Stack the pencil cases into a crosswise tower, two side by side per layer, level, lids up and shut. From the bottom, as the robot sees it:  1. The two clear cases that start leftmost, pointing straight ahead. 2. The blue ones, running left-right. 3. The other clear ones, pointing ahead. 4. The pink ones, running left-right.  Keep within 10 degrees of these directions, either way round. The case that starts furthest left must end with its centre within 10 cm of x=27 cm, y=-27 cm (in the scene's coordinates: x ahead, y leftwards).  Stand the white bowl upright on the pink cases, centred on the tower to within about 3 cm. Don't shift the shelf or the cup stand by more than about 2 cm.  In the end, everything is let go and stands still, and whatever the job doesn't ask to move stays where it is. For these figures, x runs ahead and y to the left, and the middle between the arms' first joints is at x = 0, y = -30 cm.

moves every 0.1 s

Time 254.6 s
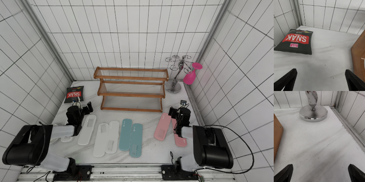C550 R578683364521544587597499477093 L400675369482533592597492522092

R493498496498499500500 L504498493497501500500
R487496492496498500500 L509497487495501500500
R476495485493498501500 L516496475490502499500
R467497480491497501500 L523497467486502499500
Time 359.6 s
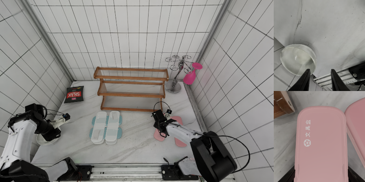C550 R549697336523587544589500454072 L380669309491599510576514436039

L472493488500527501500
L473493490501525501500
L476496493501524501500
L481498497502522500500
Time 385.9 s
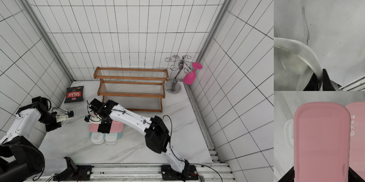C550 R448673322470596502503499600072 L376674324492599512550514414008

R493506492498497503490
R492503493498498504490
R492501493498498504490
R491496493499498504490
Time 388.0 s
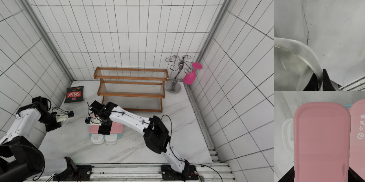C550 R447676321470595501501500600072 L376674324492599512550514414008

R496493495
R496493496
R496493497
R496493497
R496493497
R496493497
R496493497
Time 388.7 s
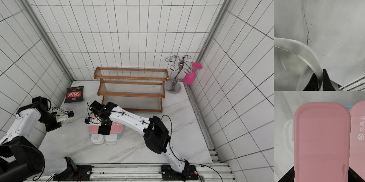C550 R447676321469595501501500600072 L376674324492599512550514414008

R497495497
R499498497
hold
hold
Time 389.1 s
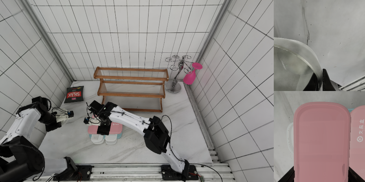C550 R446675320468595500500500600072 L376674324492599512550514414008

hold
R499502499
R497504499
R495510499
R493516500
R494520501
R495524501
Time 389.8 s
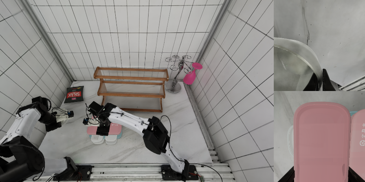C550 R445676320468595500500500600072 L376674324492599512550514414008

R498523501
R498521501
R498517502
R498516502
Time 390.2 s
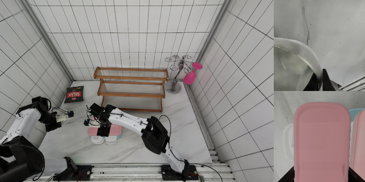C550 R445680320468595500500500600072 L376674324492599512550514414008

R498514501500501500514
R499513500499501500513
R499501500499501500511
R499490500
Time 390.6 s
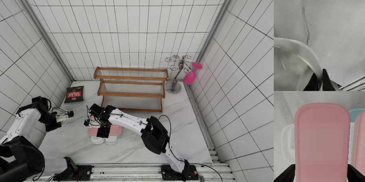C550 R444680320467594500500500600084 L376674324492599512550514414008

R500475500
R500464500
R510474499 L503494500
R520490498498501497500 L507488499
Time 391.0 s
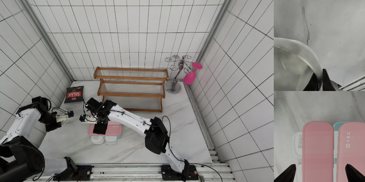C550 R442668320463593502500498600084 L376673324492599512549514414008

R537505498497501496500 L519481498
R546498501498500499500 L530476496
R538486506501501504500 L529479494
R533479512503500509509 L531481491498497500492
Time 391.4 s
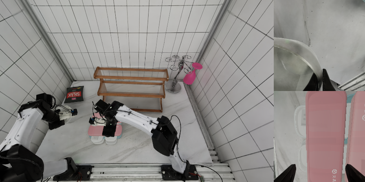C550 R456671318468595497501503600085 L385667325493599515547516413008

R532484511504500509509 L532482490497496500492
R538491508502499508505 L535481490497496501492
R540493509502499508500 L537479490498496501492
R540493510503499508500 L535479489498495501492
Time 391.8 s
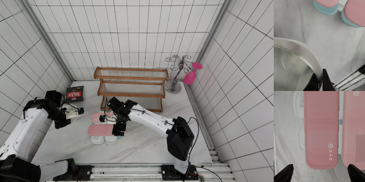C550 R470669320464593497502503600092 L398660324494599514545516412008

R539492509503498508500 L534481488498494501492
R538494508503498508500 L534483488497493501492
R539495507502498508500 L534484489497493502492
R540497506502498508500 L533484490497493502492
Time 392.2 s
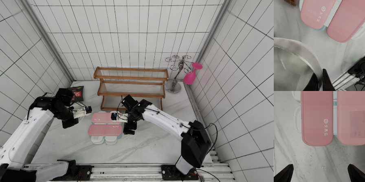C550 R484668322458591498503503600092 L412654322496599515545515412008

R541498505502497507500 L533489490498493503492
R541498504502497507500 L534495491497493503492
R540499503502497507500 L534500492496493504492
R541500502502497507500 L535501494497493504492
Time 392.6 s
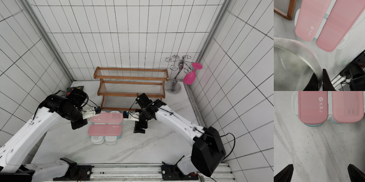C550 R498668324453588499503502600092 L426651319497599514545513412008

R542501501502496507500 L535500496498493505492
R542502500501496506500 L534499496499493505492
R540504498500496506500 L534500497499492505492
R539505495500495505500 L533501497499492505492
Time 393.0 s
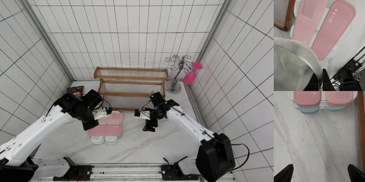C550 R511668327448585502504500600092 L441650317498599513545512412008

R537506493499495505500 L532502497499493505492
R524504492499495504500 L518503499500494506492
R517504491499495503500 L514506499500494506492
R512505490499496503500 L512509500500495506492
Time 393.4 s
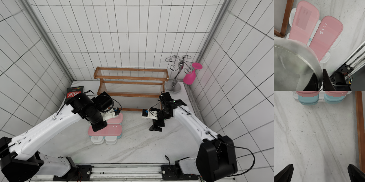C550 R519669328445584502502499600092 L451650316498599511548511413008

R512506491498497503500 L513510501501496507492
R513505492498499502500 L513510502501497506492
R510503492498499502500 L509507504502497505492
R506504491497499501500 L503508506502497505492
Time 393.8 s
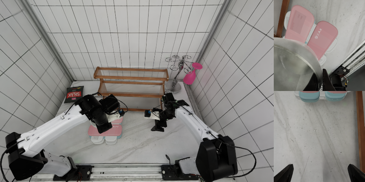C550 R522670328444583502500498600092 L456652314496599510549511413008

R504503491497499501500 L499510506502498505492
R503503491497499501500 L497513506502499506492
R503503492497500501500 L495516505502499506492
R503503492497500501500 L494518504501499507492
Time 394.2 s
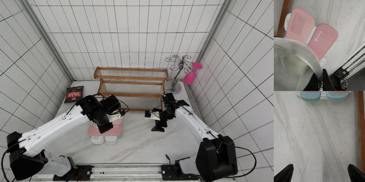C550 R522670328444583501499498600092 L457654315497599511550511414008

R503503492496501501500 L493518503501499507492
R503503492496501501500 L494513504501500506492
R503503492496501501500 L493511503501500506492
R503503492496501501500 L493508503501500506492
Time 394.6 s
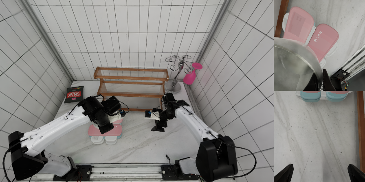C550 R522670328444583501499498600092 L458656315497599511550511414008

R503503492497501501500 L492508503501500506492
R503503493 L492508502501500507492
R501501495 L492508502501500507492
R501499497 L491508502501500507492
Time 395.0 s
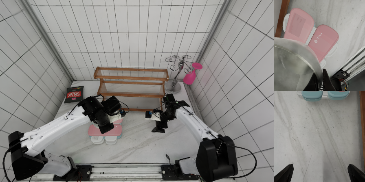C550 R523671326444583500500500600092 L458656315497599511550511414008

R501499498 L491508502501500507492
R501499498 L491508502501500507492
R501500498 L491508501501500507492
R500500497 L491508502501500507492
R500500497 L493507501500500506492
R501500498 L494505502500500505492
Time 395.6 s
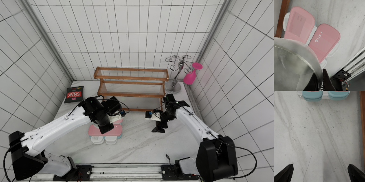C550 R523671326444583500500500600092 L457657316496599512550512414008

R501499498 L494505501500500505492
R500499498 L494505501500500505492
R500499498 L494505501500500505492
R500499498 L494505501500500505492
R500499498 L494505501500500505492
R500499498 L495505501500500505492
R501499498 L496505500499500504492
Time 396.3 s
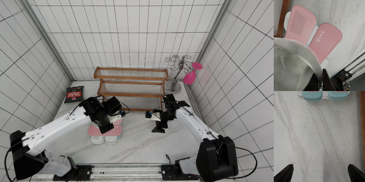C550 R523670326443582500500500600092 L456657316494599513550514414008

L497504499
L497502498
L497502498
L497502498
L497502498
L497501498
L497501498
L497501498
L497501498
L498501498
L498501498
L498501499
L498501499
L498501499
L498501499
L498505499
L498510499
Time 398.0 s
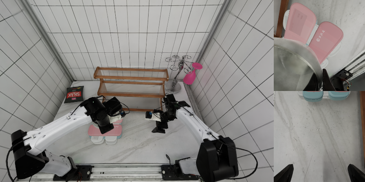C550 R523670326443582499500501600092 L456658316492599512549514414008

L498514499
L500516501
L503513503502500498492
L504510504503500497492
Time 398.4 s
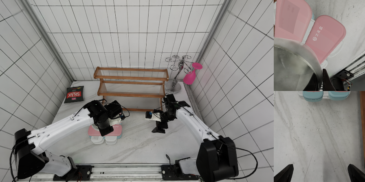C550 R523670326443582499500501600092 L454664315489599509549513414008

L505506505503500497492
L504505505503500497492
L504503504503500497492
L503503503503500497492
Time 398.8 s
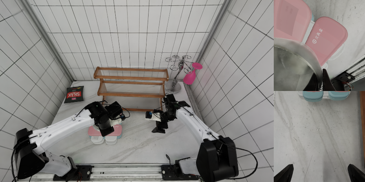C550 R523670326443582499500501600092 L455666315489599510549514414008

L503502503502500497492
L503502502502500497492
L503501502501500497524
L503501502501500498524
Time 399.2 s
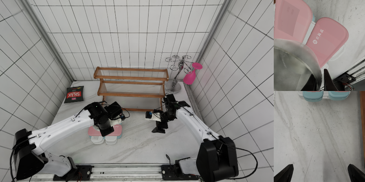C550 R523670326443582499500501600092 L455666316490599512549515414022

L503501502501500498518
L503501500
L503501499
L503501498
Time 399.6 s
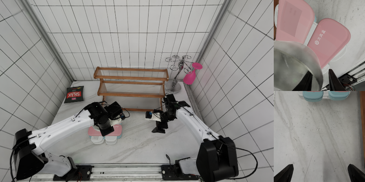C550 R523670326443582499500501600092 L454666316489599513549517414031

L503501498499500497500
L504501498499500497500
L503491498499500497500
L503480498499500497500
L503465498499500497500
L503455498498500497500
L493465496497500499500
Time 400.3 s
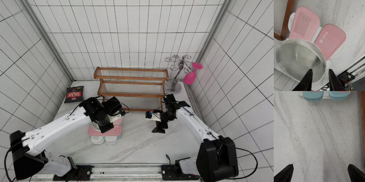C550 R523670326443582499500501600092 L456655318493598517550518415031

L483480494495500501500
L468493495494500502500
L460493499495501501500
L463493499497502499500
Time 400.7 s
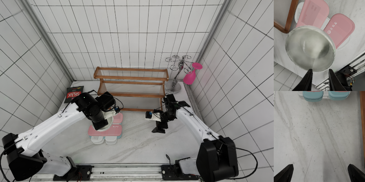C550 R523670326443582499500501600092 L447652319490598514552517417031

L463495498497504498540
L462497499497505498540
L459499501497505498540
L473499499497505498521
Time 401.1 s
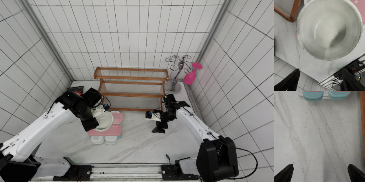C550 R523670326443582499500501600092 L432650321488598514554518418086

L474500499497506497511
L471502501498506497500
L463503503498505497500
L475501502499506496500
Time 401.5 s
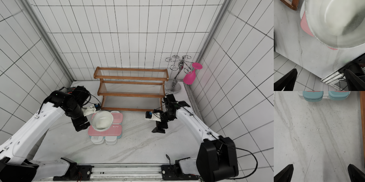C550 R523670326443582499500501600092 L420651322487598512554517418091

L480501504500507496500
L483503505500507495500
L482504505501505495500
L485503504501505495500
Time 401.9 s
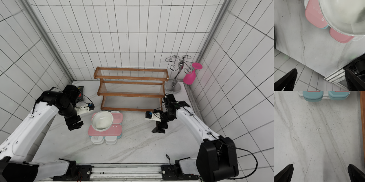C550 R523670326443582499500501600092 L411652323486599510553516417091

L491502504502506494500
L497501503502505494500
L500502503502505494500
L501502503502504495500
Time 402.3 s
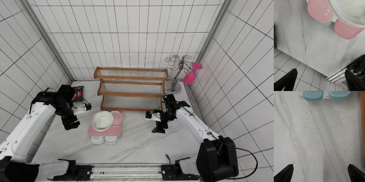C550 R523670326443582499500501600092 L407652324487599511551516416091

L499503503502503495500
L499503503502503495500
L499503503502503494500
L499503503502503494500
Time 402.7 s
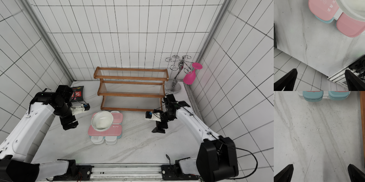C550 R523670326443582499500501600092 L405653325487599511551516415091

L502502503502503494500
L505501502502503495500
L507500502502503495500
L507501501502502495500
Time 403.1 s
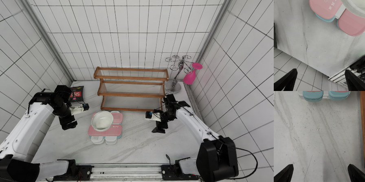C550 R523670326443582499500501600092 L404654325487599511550516415091

L507500501502502495500
L507500501502502495500
L507500501502502495500
L507500501502502495500
L507500501502502495500
L507500501502502495500
L507500501502502495500
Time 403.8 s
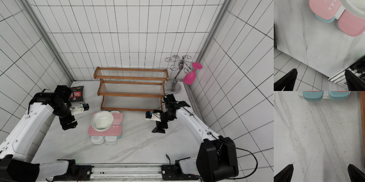C550 R523670326443582499500501600092 L404654325488599511550516415091

L506500501502501495500
L504500501501501496500
L503500501
hold
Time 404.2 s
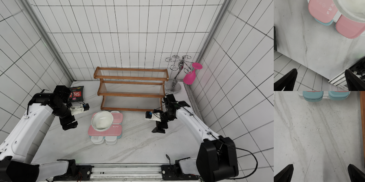C550 R523670326443582499500501600092 L405654325491599512549515414091

hold
hold
hold
hold
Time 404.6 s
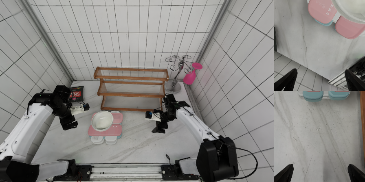C550 R523670326443582499500501600092 L406654325492599512549515414091

hold
hold
hold
hold
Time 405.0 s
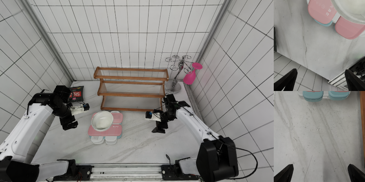C550 R523670326443582499500501600092 L406654325492599512549515414091

hold
hold
hold
hold
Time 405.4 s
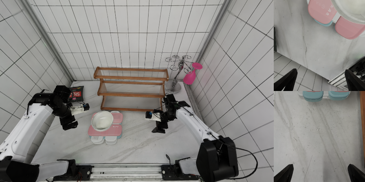C550 R523670326443582499500501600092 L406654325492599512549515414091

hold
